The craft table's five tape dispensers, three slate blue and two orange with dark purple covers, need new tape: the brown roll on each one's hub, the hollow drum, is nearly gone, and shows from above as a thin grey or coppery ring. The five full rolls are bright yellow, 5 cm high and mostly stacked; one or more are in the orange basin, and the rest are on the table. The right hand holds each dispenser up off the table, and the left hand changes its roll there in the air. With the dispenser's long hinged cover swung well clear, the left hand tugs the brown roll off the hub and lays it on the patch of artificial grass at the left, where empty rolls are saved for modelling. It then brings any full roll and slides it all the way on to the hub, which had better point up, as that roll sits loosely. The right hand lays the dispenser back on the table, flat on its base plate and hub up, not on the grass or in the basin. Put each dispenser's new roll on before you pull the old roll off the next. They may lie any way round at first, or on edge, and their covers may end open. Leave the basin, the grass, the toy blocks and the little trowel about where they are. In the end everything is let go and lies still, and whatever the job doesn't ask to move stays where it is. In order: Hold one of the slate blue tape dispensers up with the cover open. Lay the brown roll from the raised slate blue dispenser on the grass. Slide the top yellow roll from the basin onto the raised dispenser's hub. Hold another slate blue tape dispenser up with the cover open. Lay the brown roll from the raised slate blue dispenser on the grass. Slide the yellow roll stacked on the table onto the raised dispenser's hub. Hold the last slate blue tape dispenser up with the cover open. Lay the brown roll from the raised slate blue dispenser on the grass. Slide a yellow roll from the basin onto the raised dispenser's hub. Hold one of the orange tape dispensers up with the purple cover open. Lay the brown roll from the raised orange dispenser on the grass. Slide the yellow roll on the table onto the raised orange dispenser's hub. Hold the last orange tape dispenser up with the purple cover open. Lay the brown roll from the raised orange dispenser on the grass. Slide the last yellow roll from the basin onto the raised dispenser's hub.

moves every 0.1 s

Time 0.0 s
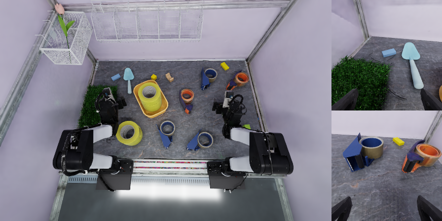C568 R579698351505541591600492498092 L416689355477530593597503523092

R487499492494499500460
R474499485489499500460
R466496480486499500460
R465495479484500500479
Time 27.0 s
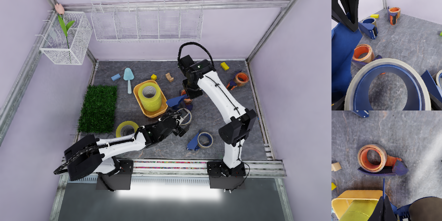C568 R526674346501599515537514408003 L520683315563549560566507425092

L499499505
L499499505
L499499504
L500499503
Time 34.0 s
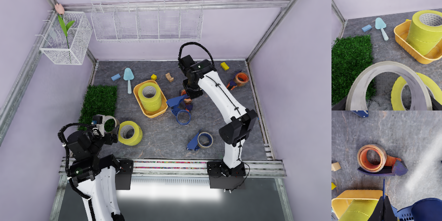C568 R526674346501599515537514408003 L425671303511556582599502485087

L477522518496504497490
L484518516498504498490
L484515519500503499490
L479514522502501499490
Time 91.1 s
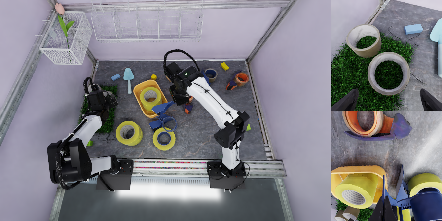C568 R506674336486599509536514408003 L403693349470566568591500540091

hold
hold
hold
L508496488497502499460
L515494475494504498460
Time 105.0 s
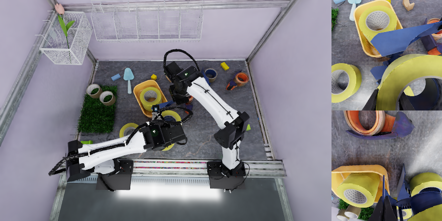C568 R506674337485598510536515408003 L487671305492578562599501512028

R502500499 L501511502489505488490
R501500499 L501511501490505489490
R502500498 L502511501491504490490
R502500498 L503509500494504492490
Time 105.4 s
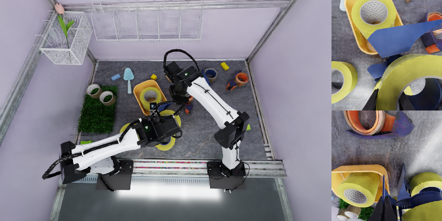C568 R506674337484598510536515408003 L486674306499583556599494510028

R502500499 L503507499496503494490
L503504498497503495490
L503503498498502495490
L502503499498502496490
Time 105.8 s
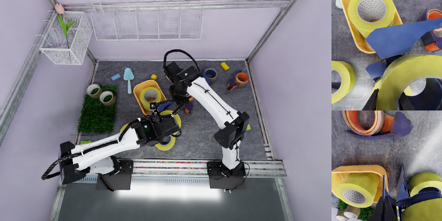C568 R506674336485598509536514408003 L487675306501584554599493509028

L502502499498501496490
L502501499498501496490
L501501499499501497490
hold
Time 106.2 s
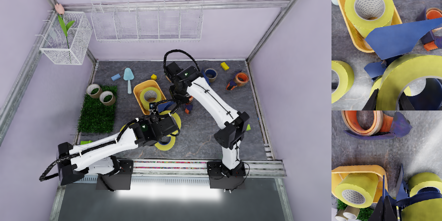C568 R506674336485598509536514408003 L487675306504585553599490509028

hold
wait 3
L501503501
L501506501
L501505501
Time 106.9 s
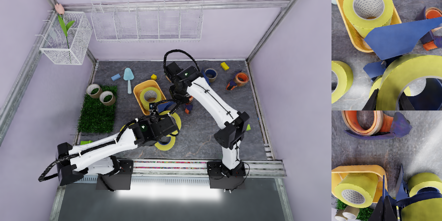C568 R506674336485598509537514408003 L487676306505585553599489508028

L501504501
L501502501500500501514
L501502501500500501514
L501502500500500501513
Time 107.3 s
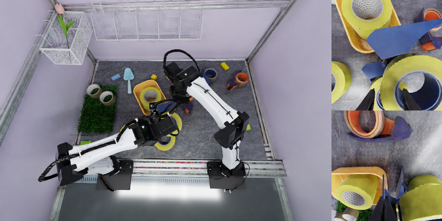C568 R507674337488599511537515408003 L488676306506584554599487508040

R497499499 L499503499
R495499496498501504498 L498504499
R495499496498501504498 L498504498
R495499497498501504498 L495490496
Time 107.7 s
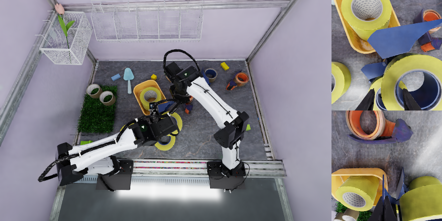C568 R507675337488599511537515408003 L487675306506584554599488508041

R496499496498500503498 L492475494
R498499497 L491461492
R499499498 L492470493
L476482497502504503500
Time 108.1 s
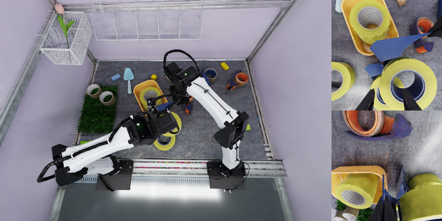C568 R506675336486599509537514408003 L487665306507583555599486508041

L462492501503507505500
L454494504505510505500
L468495505504508504500
R514498494499501501498 L474499506504511504500
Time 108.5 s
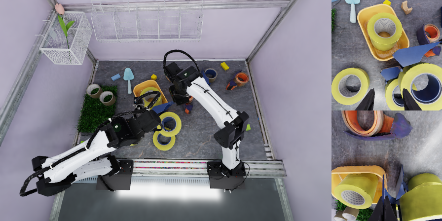C568 R506675336486599509537514408003 L473661308507580559599488504041

R528497488497501501498 L474502509505512504500
R538494483497501502498 L464504511505513504500
R531488489 L477500506504512502500
R529492490500499503498 L482498507505515501500
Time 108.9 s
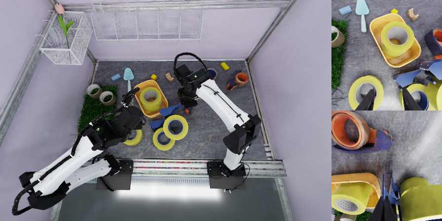C568 R517675332486599506533510406003 L461660312507577564600492498041

R528501489499497503498 L481501509505516502500
R534511484496497502498 L471503511505517502500
R526508488497497502498 L483500507504516501500
R524509491499497503498 L488498508505518501500
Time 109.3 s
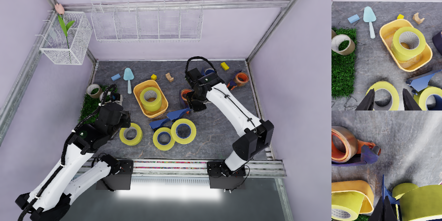C568 R527679327485599501532506405003 L448660315509574567600495493041

R522513491500497504498 L487499510506520501500
R527520487498497503498 L476500513507519501500
R521515491498497502498 L488497510506518500500
R515519495498496503498 L493495511508522500540
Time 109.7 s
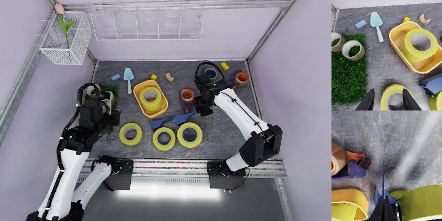C568 R535685323483599499531504405003 L437660318511572569599498487050

R510526497498496504498 L491495513508523500540
R512534494495497505498 L478495515510521500532
R510526496496497503498 L491495512509521499512
R504527500496497504498 L509495509508520498506
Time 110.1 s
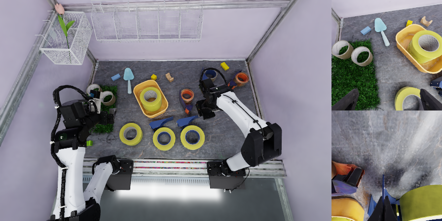C568 R539694322481598496532502405003 L426659320514568572598501480091

R499533502495497505498 L519497507506518498500
R498538499492497504498 L518497506505513497500
R500539497492498502498 L514497505504510497500
R499533497494497502498 L512498505503508497500
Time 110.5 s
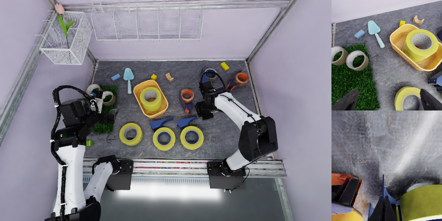C568 R539703323478597493532501405003 L428659321520567571596501471091

R499521496496498502498 L511498505503507497500
R499513496496498501498 L509499504503505497500
R500509495496498501498 L506500503502503498500
R501508494495498500498 L504500501
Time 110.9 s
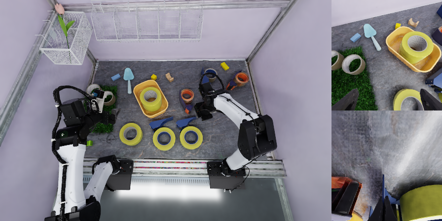C568 R538706324476597494533502406003 L430659322525565571595500467091

R502508493495499499522 L502499500
R502508492495499499522
R504508494496499498516
R507508497498499496500
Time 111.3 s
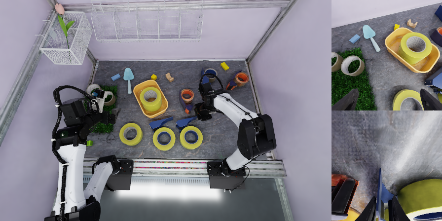C568 R537706322472596490533500406023 L431658322526565572594499467091

R507507499499499496500
R507505500500499496500
R507488501501499497500
R507476502501500497500
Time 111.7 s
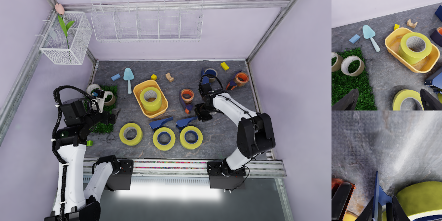C568 R538707321474596487534497406023 L431658322526565572594499466091

R506466503
R503469506503500499500
R503469505503500500500
R503471503
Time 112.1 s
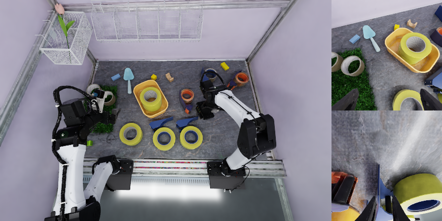C568 R539701321475596486534495406023 L431658322526565572594500466091

R503470504503500500500
R502472504504500500500
R502474504504499500500
R502476504505500500500
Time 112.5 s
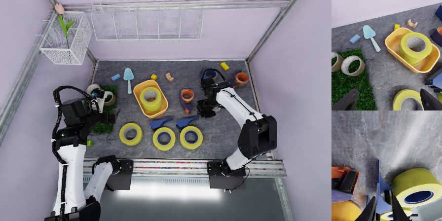C568 R540696321476596485534494406023 L431658322526565572594500467091

R501477505505500500500
R501477505505500500500
R501477505505500500500
R501480505505500500500
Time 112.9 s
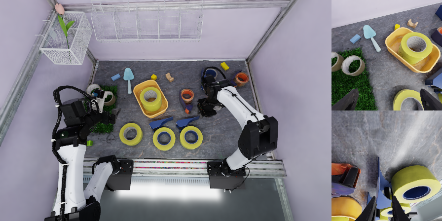C568 R540693321476596485534493406023 L430658322525565572594500467091

R501483504505500501500
R501485505505500501500
R501486506506500501500
R500486506506500501500
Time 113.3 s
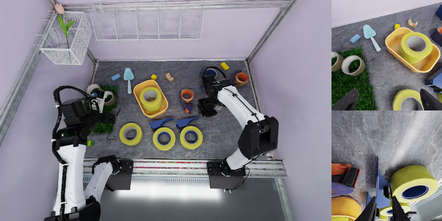C568 R540692321476596484534493406023 L430658322525565572594500467091

R499486506506500501500
R499487506505500501500
R500492504503500500500
R500498501
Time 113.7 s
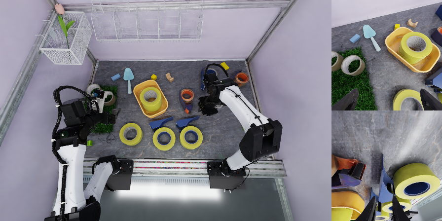C568 R540689323475596489534498406023 L430658322525565572594500467091

hold
hold
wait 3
R506502514503497496509
R512503528506494492509
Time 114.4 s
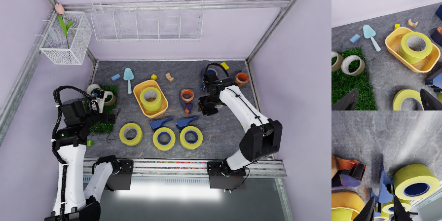C568 R541688324477597490535499406028 L430658322525565572594500467091

R514504534507492491505
R518508539508490489500
R521510540508489487500
R519509538508490488500
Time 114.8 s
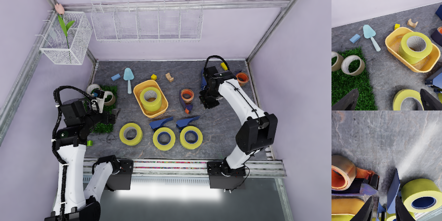C568 R545688335487599497543503410031 L430658322525565572594500467091

R520508541508489488500
R521508543509489487500
R520508542509489488500
R520509543509489487500
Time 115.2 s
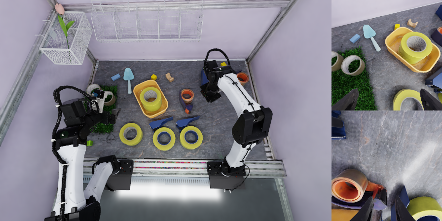C568 R551689346498600504552505415031 L430658322525565572594500467091

R520509545510488487500
R519509544509489487500
R520509546510489487500
R521508549511489486500
